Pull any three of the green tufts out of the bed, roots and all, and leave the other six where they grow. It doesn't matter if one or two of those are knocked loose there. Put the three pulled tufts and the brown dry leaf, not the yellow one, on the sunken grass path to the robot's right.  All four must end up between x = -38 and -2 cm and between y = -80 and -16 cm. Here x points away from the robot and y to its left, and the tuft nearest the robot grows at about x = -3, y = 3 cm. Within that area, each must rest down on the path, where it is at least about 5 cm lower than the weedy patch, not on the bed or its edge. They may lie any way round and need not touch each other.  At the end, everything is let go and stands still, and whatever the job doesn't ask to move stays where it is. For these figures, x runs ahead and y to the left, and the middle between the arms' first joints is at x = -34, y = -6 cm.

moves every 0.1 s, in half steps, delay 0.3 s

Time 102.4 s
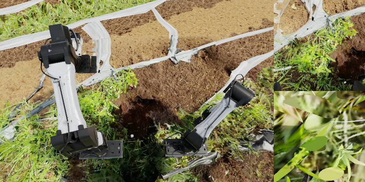C560 R603769330505600503559499419023 L447643361500587549600499502095

R498500498500500500525
R498500498500500500525
R500500498500500500522
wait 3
R496468498
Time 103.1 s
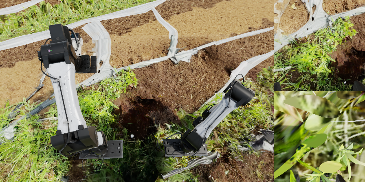C560 R603769330505600503559500419047 L447643361500587549600499502095

R496438502
R489396515
R488368529
R457374538502488498500
R427392534498480502500
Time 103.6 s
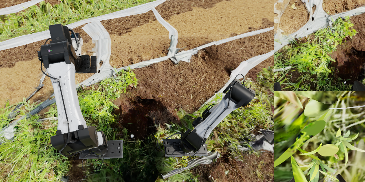C560 R602764329504600502559499419047 L447643361500587549600499502095

R410430525494476504500
R411454519492478505500
R422466522494480502500
R449474518496488500500
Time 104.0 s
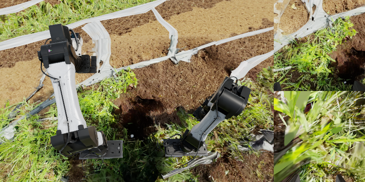C560 R597744339508599510568501427047 L447643361500587549600499502095

R454470532502488498500
R454466546506486496500
R443460563509480493500
R460464555509488493500
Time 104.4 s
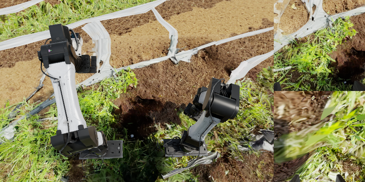C560 R584740341504600506579501438047 L447643361500587549600499502095

R462466553509490493500
R458464554509488493500
R445462561509480491500
R458466554511486493500
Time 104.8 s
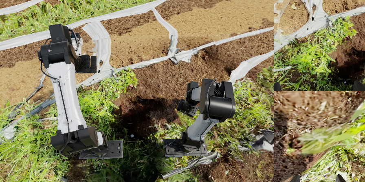C560 R574737348503600508586502449047 L447643361500587549600499502095

R460466553509488493500
R456468552509486493500
R443464561509480491500
R454472550507484493500
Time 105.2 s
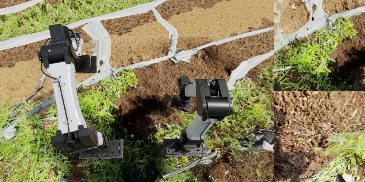C560 R565734354502599510592502460047 L447643361500587549600499502095

R456476548507486493529
R452476546507484493529
R438472557509478493515
R450474550510482495500
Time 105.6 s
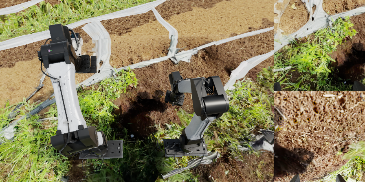C560 R556730361502599513596502472054 L447643361500587549600499502095

R452474550510482495500
R450474548510480495500
R434472557512474495500
R446474551512478497500
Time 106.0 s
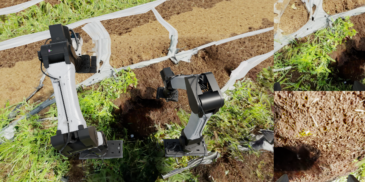C560 R546728367501599515599502483076 L447643361500587549600499502095

R448476550512478497500
R446476551510476497500
R430474558512470497500
R442474549512476497500
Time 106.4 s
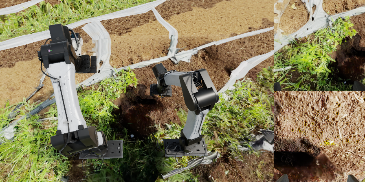C560 R537726373498598518600502495076 L447643361500587549600499502095

R442474547512474499500
R438476547510474499500
R424474556512470499500
R438476547510474499500
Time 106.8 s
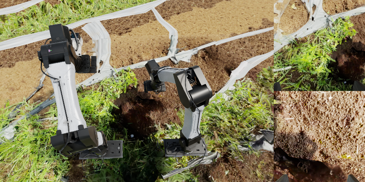C560 R528724379496598520600502509076 L447643361500587549600499502095

R437476543510474499500
R441476541508476499500
R437478543508476501500
R441478539508476501500
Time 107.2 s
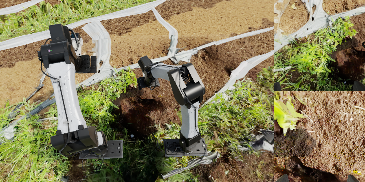C560 R518722385493597523597501522076 L447643361500587549600499502095

R454480530508482501500
R462482525506484502500
R466482523506486502500
R466482523506488502500
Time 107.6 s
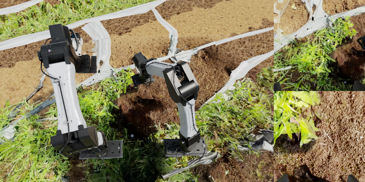C560 R510721390491597524594500533076 L447643361500587549600499502095

R468484521506490502500
R470484521506490504500
R470484521506492504500
R472484520506492504500
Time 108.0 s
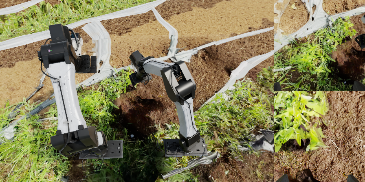C560 R507720393490597524592500539076 L447643361500587549600499502095

R472482520506492504500
R477484516506494504500
R481486514506496504500
R485486511506498502500
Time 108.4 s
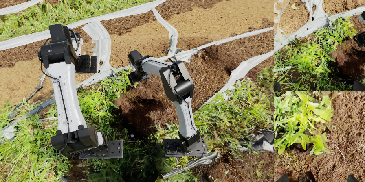C560 R504720394489596524591500542076 L447643361500587549600499502095

R485486511506498502500
R485486513506498504500
R485486513506498504500
R487488513506498504500
R491490511
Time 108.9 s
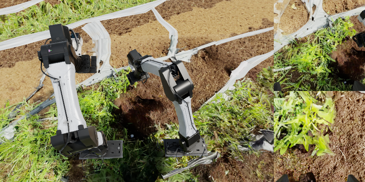C560 R503719394489596524590500543076 L447643361500587549600499502095

R493494509
R496496506
R496498506
R498500502
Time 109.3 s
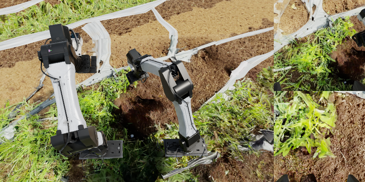C560 R502718395488596525590500544076 L447643361500587549600499502095

hold
hold
hold
hold
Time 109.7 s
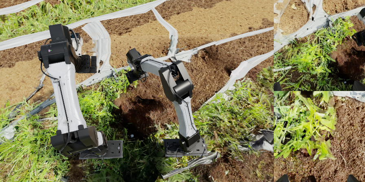C560 R502718396487595527590500544076 L447643361500587549600499502095

R495528510490502495500
R490554523479500490500
R488578529471500486500
R497590514466500483500
R509582493471502486500
R515566485479502490500
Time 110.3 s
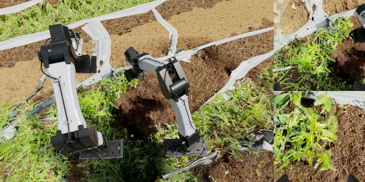C560 R498722401488596525590500544076 L447643361500587549600499502095

R517556483487502493500
R511550493492502497500
R508536497
R508524499
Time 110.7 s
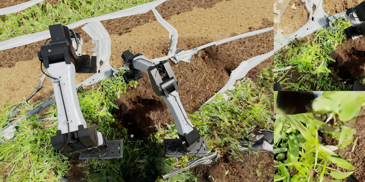C560 R497735402494599514589499545076 L447643361500587549600499502095

R506508500
R504500502
R506500502
R506500500
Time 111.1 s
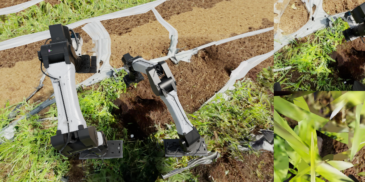C560 R498740401495599511589499545076 L447643361500587549600499502095

R506500500498502500460
R506500500498502500460
R506500500498502500460
R504500498498500500464
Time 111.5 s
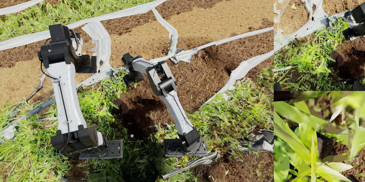C560 R497740402495599512589499545066 L447643361500587549600499502095

R498500494498500500473
R500500496500500498475
R502502498500500498475
R502502498500500498475
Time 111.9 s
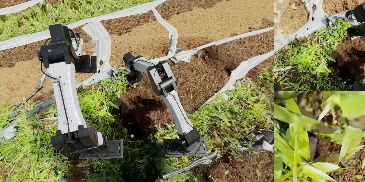C560 R498740402494599511590501544026 L447643361500587549600499502095

R502484498
R502470498
R504454498
R506438498
R517418493
R529396486
R539386481
R541396485
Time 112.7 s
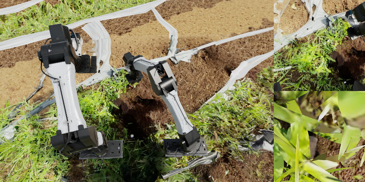C560 R498739402494599510590500544026 L447643361500587549600499502095

R531432489
R521462490
R511480491
R507482493
